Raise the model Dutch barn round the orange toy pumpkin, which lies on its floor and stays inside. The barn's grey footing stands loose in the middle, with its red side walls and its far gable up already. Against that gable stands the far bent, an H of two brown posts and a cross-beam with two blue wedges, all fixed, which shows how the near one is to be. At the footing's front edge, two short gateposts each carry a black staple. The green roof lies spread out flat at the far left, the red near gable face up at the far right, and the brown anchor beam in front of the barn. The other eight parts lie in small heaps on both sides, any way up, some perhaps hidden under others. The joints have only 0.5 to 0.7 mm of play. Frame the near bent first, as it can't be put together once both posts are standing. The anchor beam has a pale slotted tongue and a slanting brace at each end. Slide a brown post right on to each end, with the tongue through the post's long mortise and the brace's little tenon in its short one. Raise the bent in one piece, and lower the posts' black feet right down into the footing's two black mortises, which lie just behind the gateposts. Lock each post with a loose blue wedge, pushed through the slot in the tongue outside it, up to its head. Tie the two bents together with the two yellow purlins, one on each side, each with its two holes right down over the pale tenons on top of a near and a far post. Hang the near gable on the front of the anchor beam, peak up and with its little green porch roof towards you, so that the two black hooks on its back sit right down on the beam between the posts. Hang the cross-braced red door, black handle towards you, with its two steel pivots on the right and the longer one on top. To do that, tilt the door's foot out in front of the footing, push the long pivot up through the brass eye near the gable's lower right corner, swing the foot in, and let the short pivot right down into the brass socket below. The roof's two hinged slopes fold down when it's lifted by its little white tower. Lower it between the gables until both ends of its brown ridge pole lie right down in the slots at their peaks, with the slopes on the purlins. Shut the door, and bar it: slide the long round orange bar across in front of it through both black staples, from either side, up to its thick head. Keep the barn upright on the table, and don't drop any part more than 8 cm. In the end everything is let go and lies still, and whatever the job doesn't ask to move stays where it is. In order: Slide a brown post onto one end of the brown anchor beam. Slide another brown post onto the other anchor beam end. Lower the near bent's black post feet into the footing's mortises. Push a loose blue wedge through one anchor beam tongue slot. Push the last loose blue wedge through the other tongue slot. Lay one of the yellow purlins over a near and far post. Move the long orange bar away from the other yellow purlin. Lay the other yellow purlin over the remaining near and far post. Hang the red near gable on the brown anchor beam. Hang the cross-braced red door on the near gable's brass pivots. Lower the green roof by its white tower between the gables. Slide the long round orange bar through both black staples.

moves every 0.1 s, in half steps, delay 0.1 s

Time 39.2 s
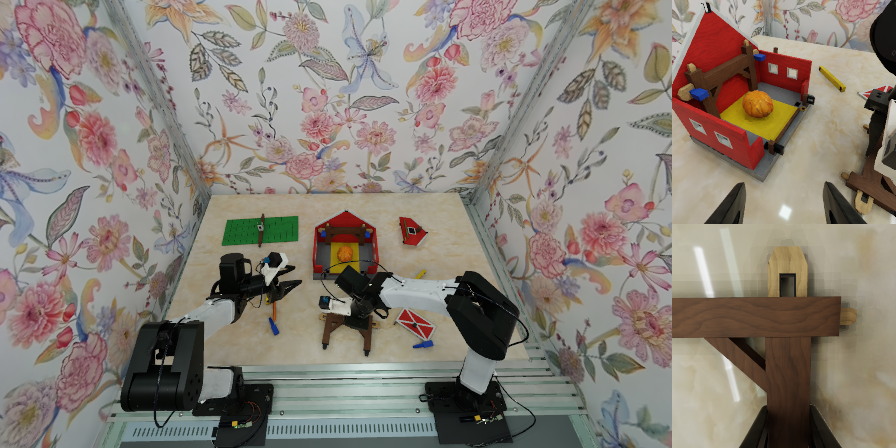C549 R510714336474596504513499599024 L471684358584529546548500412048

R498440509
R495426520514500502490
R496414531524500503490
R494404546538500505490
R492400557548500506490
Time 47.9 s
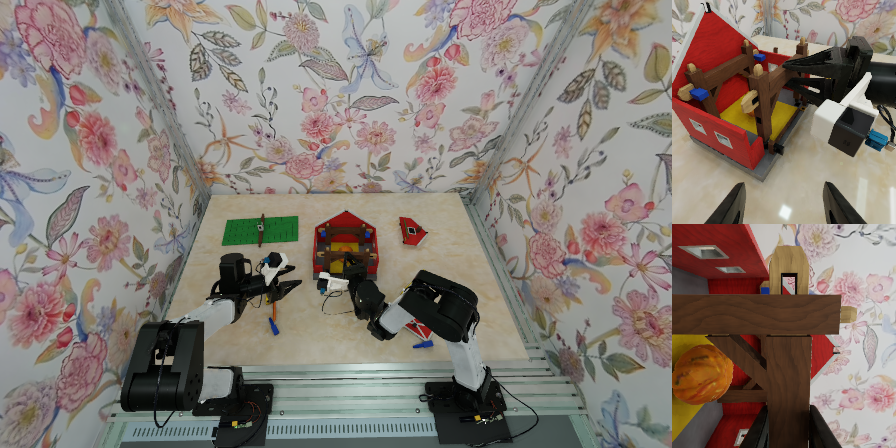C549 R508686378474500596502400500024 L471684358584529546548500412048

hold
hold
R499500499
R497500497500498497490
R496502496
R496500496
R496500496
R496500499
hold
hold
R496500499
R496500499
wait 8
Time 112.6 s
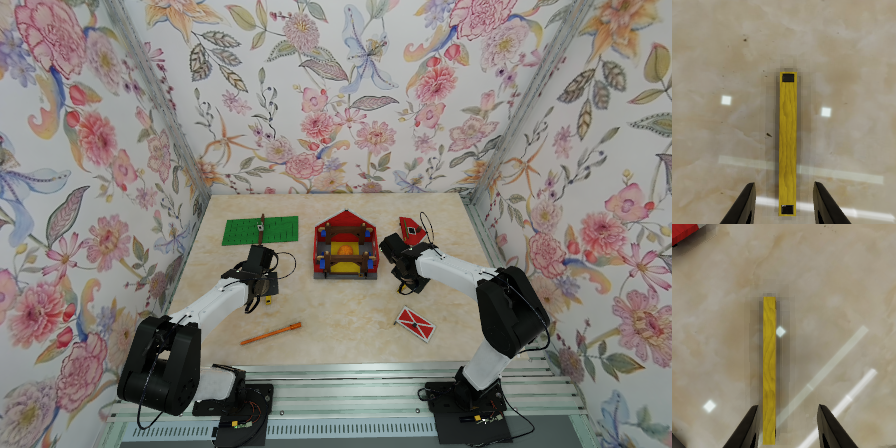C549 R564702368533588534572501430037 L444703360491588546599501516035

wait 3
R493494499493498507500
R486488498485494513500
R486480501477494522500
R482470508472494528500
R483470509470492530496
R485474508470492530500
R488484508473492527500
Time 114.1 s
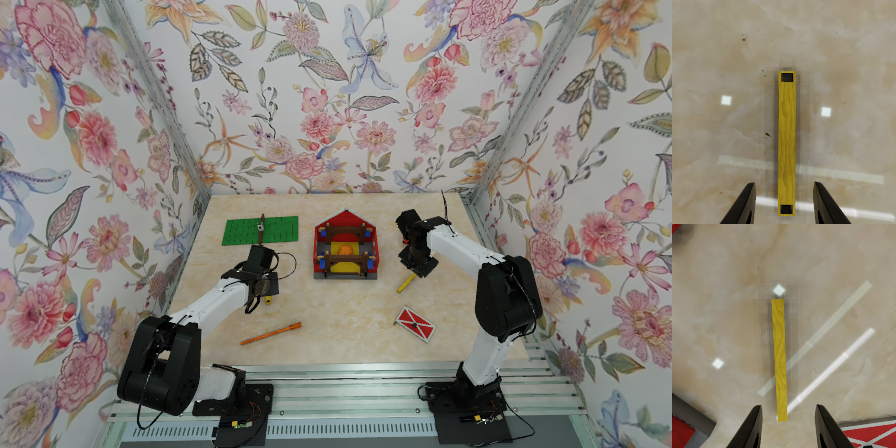C549 R565698372514598514569500428034 L444703360491588546599501516035

R489502512502494507500
R489506512502496507500
R491508510502496507500
R492512506500496506500
R493514502497496506500
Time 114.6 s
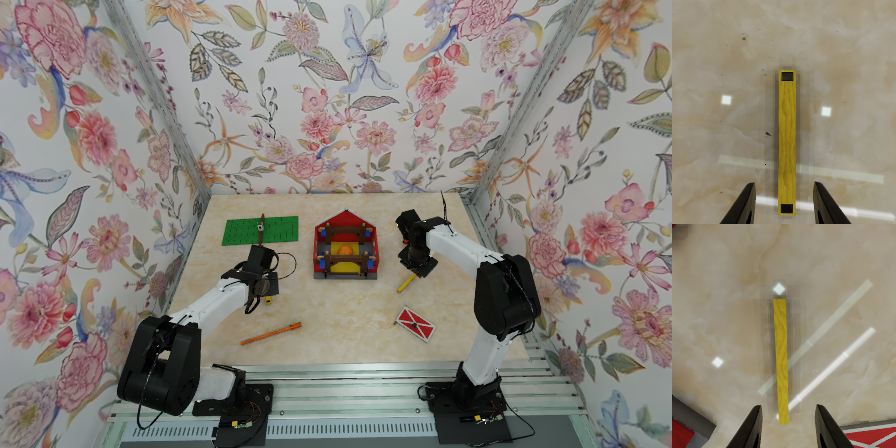C549 R565699373514598514570500428034 L444703359491588546599501516035

R493512502497496506500
R492508503497496506500
R492506503497494506500
R490504505497494506500
R490504505499494507500
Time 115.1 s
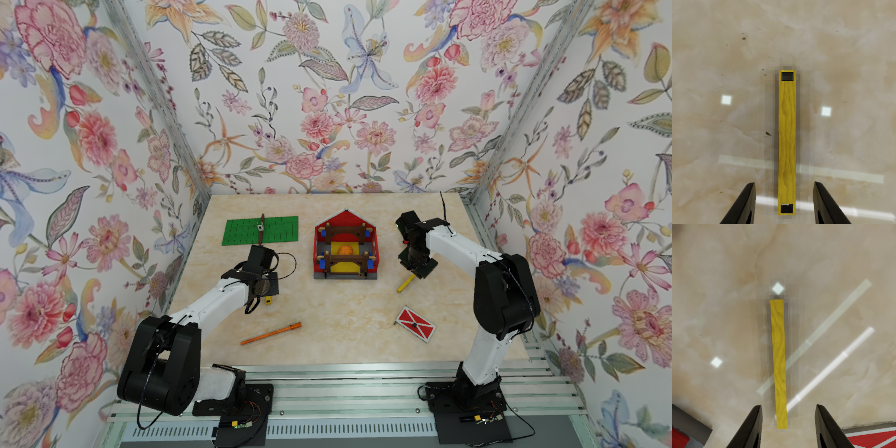C549 R565700373514598513570499428034 L444703359491588546599501516035

R490502505500496506500
R490500505500496506500
R493500502
R496500502
hold
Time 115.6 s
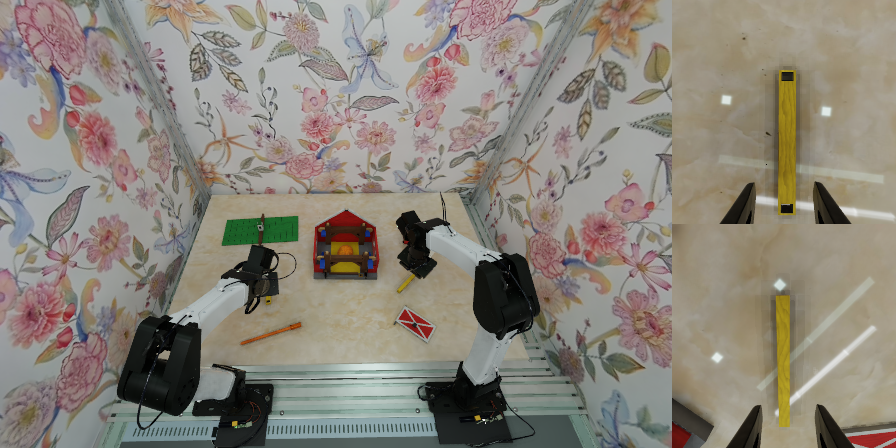C549 R564701373511599512571501430034 L444703359491588546599501516035

hold
hold
hold
R499510507503500500500
R498518514506500500500
R499530513
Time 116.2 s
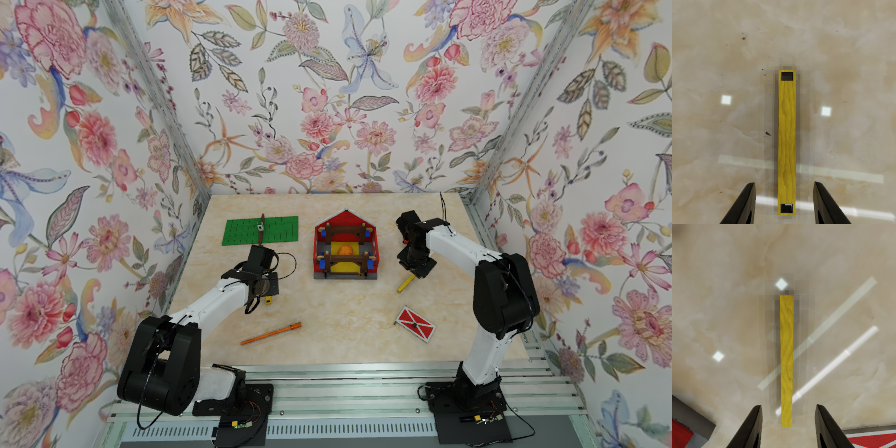C549 R564701374511599513571502430034 L444703359491589546599501516035

R503538508
R506536503
R506532503501500499500
R504526501
R504522501499500499500
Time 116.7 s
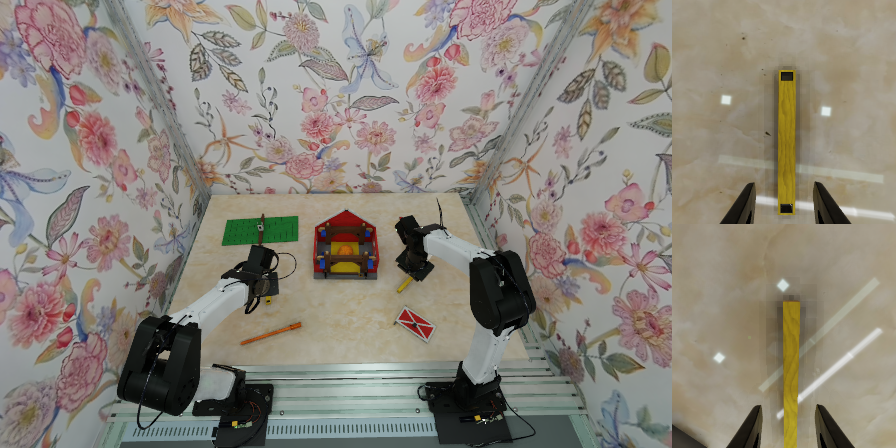C549 R564707374510598514571502430034 L444703359491589546599501516035

R504520501
R504518501
R503516500
R503516497
R503518494
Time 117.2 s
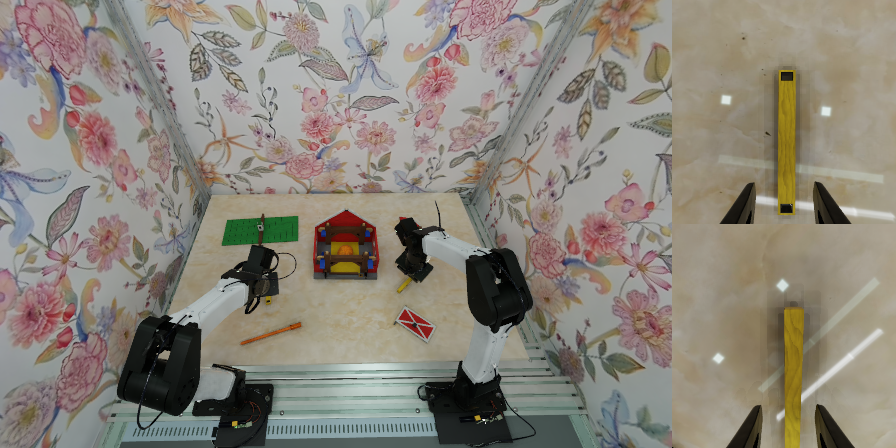C549 R565710375511598514571502430034 L444703359491589546599501516035

R504520493
R504514493
R504508496
R503504497
R503504497
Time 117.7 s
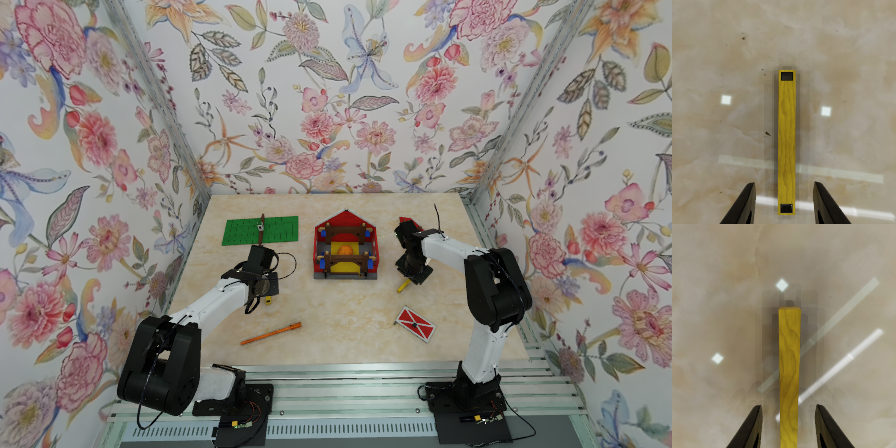C549 R565712375511599513571502430034 L444703359491589546599501516035

R501504496
R501504496
R501504496
R503502497
hold
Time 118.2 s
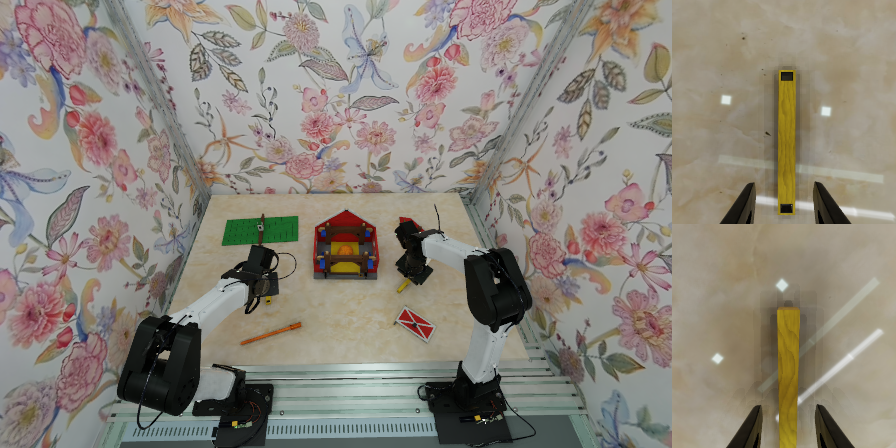C549 R565713374511599513571502430034 L444703359491589546599501516035

hold
hold
hold
R500500500499500499466
R500500500499500499466
R500500500499500499487
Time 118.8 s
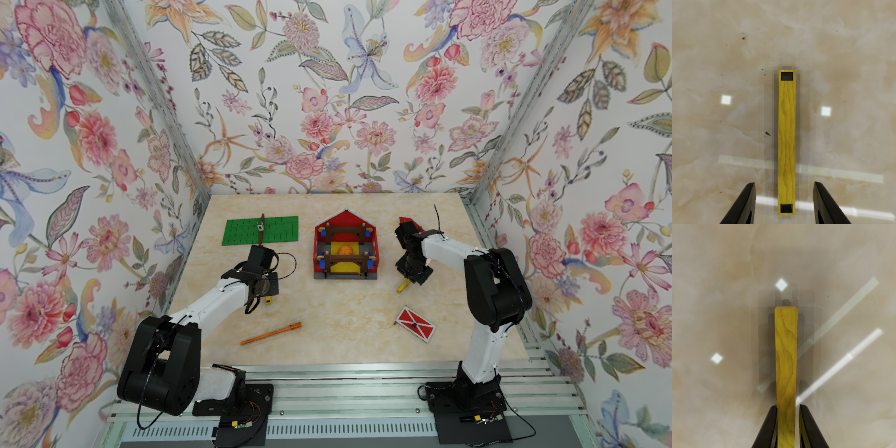C549 R565713374511599513571501430012 L444703359491589546599501516035

R500498500500500500491
R499498501500500500491
R499498501500500500490
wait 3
R500498500
R499480507503500500490
R496462513507500501490
R495452512509500502490
R496450507506500503490
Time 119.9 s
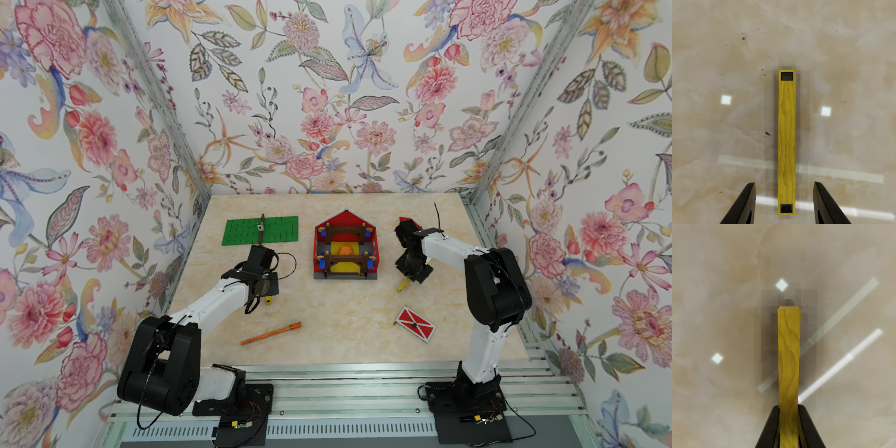C549 R565711375511598514571502430011 L444703359491588546599501516035

R497454503510500507490
R494452503515500511490
R489452512527498521490
R485458516533496530490
R485466519540496536490
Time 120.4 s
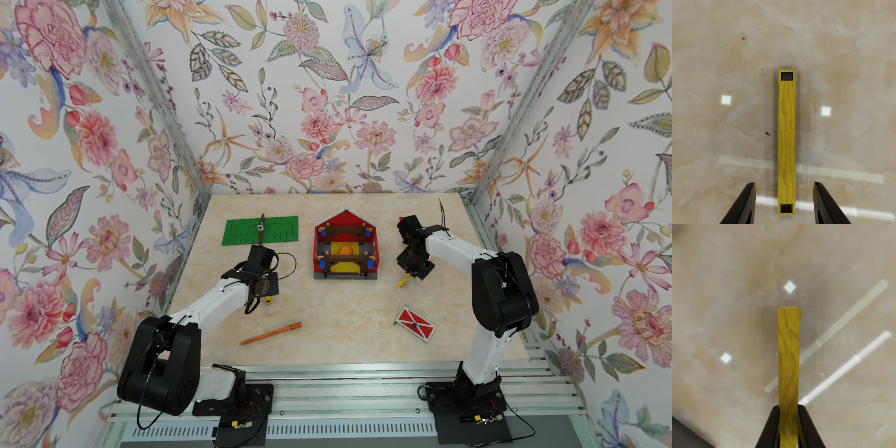C549 R564706376507598519571509430011 L444703359491588546599501516035

R483468525545494540490
R481468524547494543490
R480464528550494543490
R477460528550492543490
R476456530553492543490
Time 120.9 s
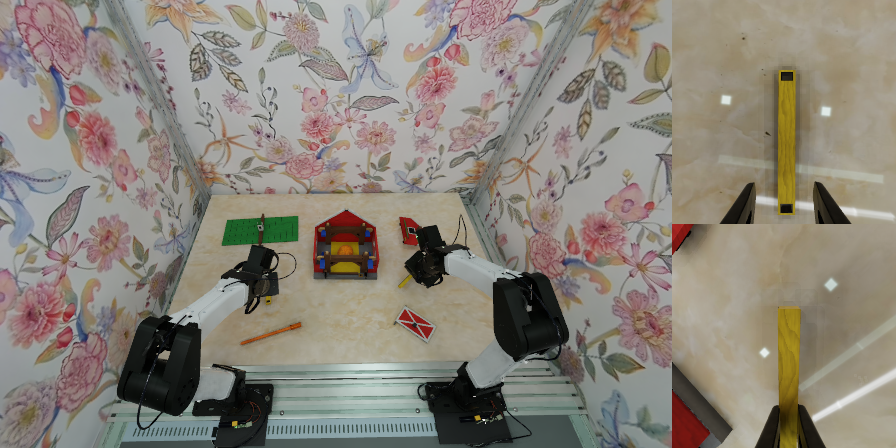C549 R565706374487592537566535434011 L444703359491588546599501516035

R477454528553490543490
R479450529556490542490
R480446528556490542490
R482444526557490541490
R486456522553492537490
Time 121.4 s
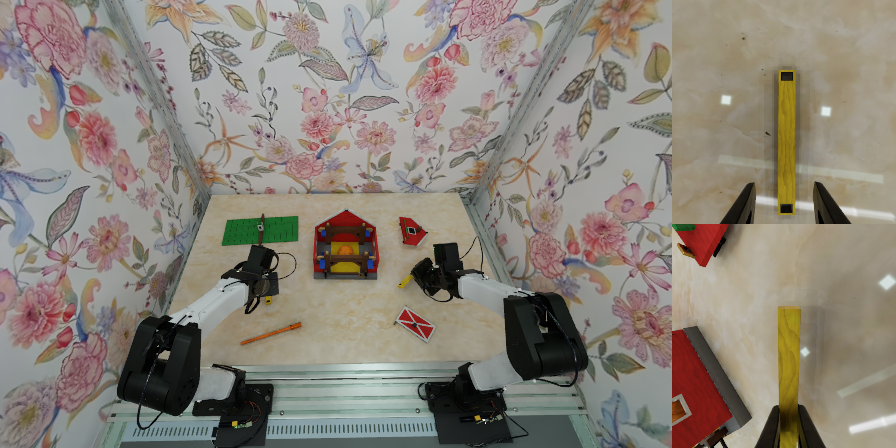C549 R566706374469578555556562444011 L444703359491588546599501516035

R490468518547494534490
R491480513537496528490
R492486512529498521490
R491482513523498516490
R491486510519498512490
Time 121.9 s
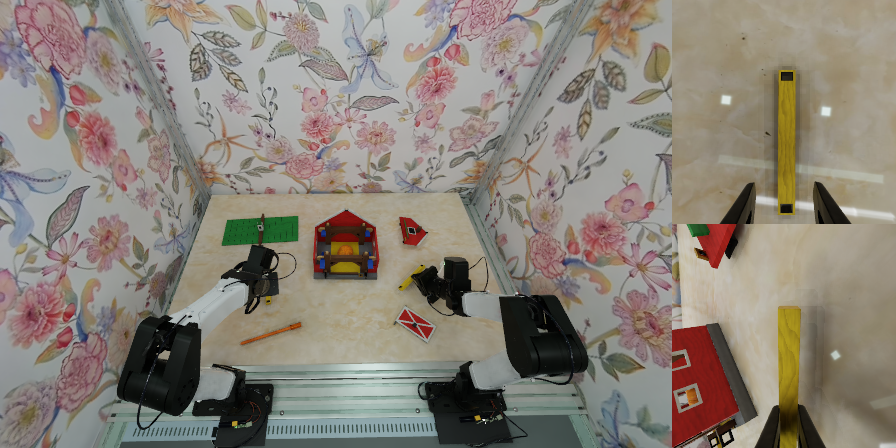C549 R566710373459564565546576454011 L444703359491588546599501516035

R493488510515498508490
R495490506512498508490
R494492503510498507490
R494492503510498507490
R494496503509498505490
